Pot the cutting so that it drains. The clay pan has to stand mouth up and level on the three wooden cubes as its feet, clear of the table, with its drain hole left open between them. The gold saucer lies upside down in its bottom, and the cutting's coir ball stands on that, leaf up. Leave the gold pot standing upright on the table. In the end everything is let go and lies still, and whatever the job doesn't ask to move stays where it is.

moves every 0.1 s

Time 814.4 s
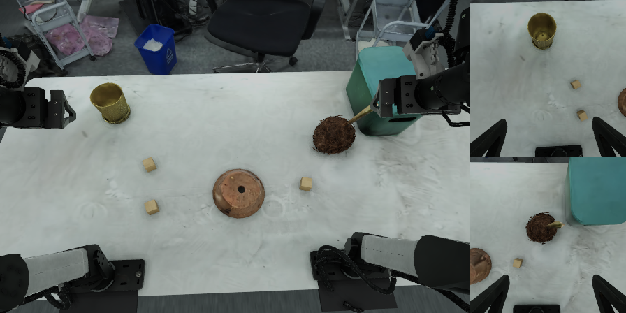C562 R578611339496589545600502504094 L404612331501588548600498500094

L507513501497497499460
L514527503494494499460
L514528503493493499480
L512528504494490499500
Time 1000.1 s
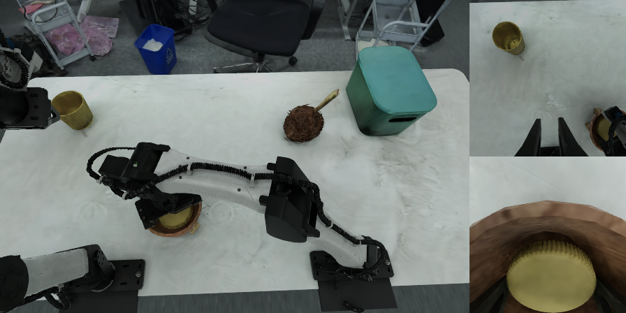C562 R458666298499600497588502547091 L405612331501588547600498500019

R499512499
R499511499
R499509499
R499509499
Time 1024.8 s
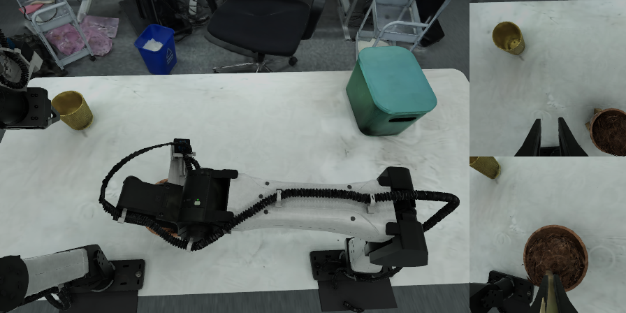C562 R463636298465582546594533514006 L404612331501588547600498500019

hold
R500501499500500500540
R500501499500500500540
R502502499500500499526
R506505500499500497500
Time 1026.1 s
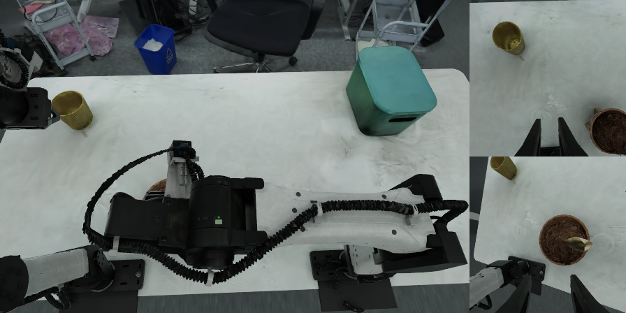C562 R465618287458579544590540515045 L404612331501588547600498500019

R528474488501503493500
R522492497501503492500
R515506503501503491500
R510507503501502493500
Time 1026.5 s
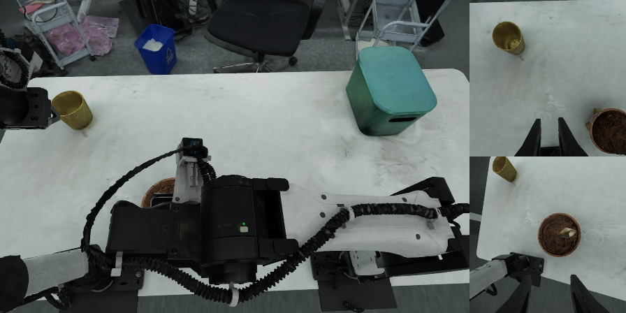C562 R470613284460580544591538514045 L404612331501588547600498500019

R507505503501501494500
R505505503501501495500
R503504502501501496500
R500503502
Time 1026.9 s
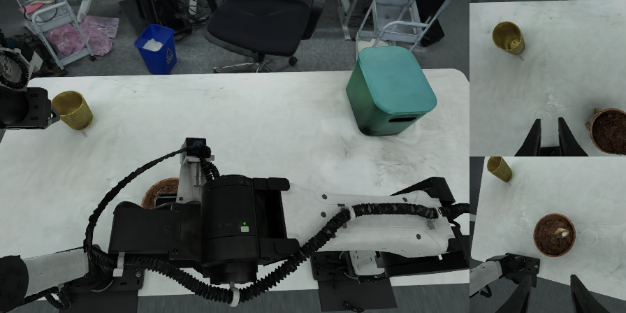C562 R472613285462581545593535514045 L404612331501588547600498500019

R498503501
R497505501
R497505501
R498503500
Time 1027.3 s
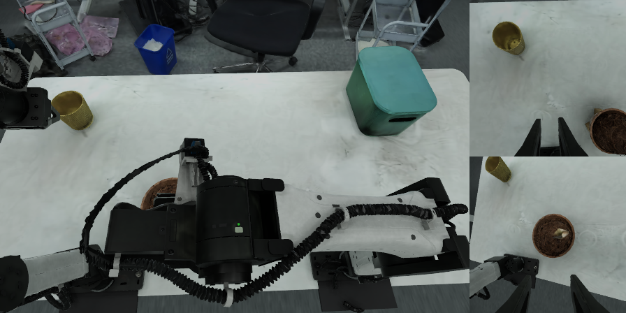C562 R472614285464581546593534513045 L404612331501588547600498500019

hold
hold
hold
hold
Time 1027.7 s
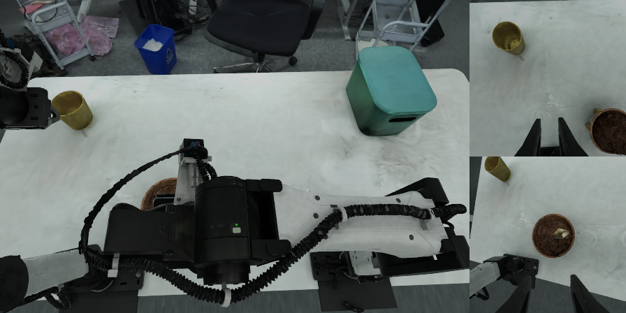C562 R472614285464581546593534513045 L404612331501588547600498500019

hold
hold
hold
hold
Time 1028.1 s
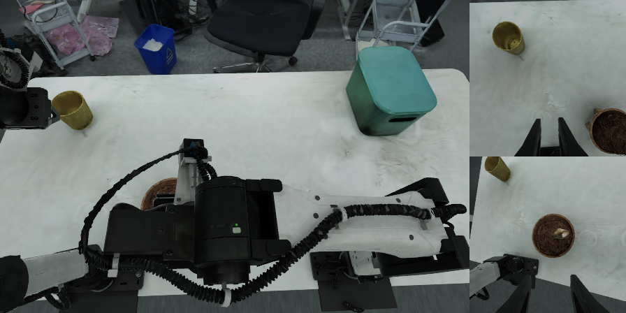C562 R472614285464581546593534513045 L404612331501588547600498500019

hold
hold
hold
hold
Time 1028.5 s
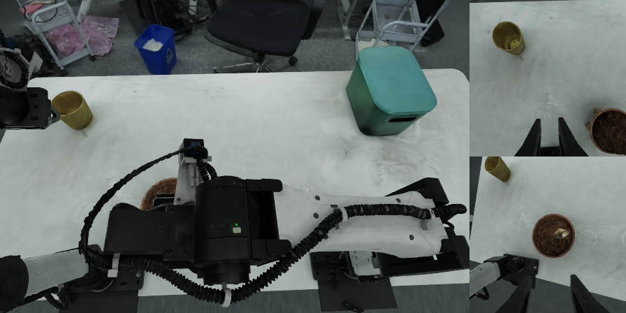C562 R472614285464581546593534513045 L404612331501588547600498500019

done
